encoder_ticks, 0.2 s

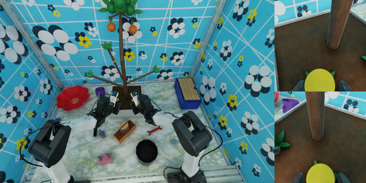R joints 30 105 57 19 0 -1, 445 -52 122, 76 43 -49, 50 -87 1, 45. L joints -28 107 59 19 0 0, 456 59 118, 77 -42 -49, -48 -88 0, 45. Camera -65 -43 839, 65 -4 -76, -7 -100 -1
2387,3246,2702,2267,2050,2041,45,1726,3263,2718,2265,2051,2048,45

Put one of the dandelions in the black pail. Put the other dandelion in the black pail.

2387,3247,2700,2283,2050,2043,45,1727,3264,2719,2281,2046,2047,45
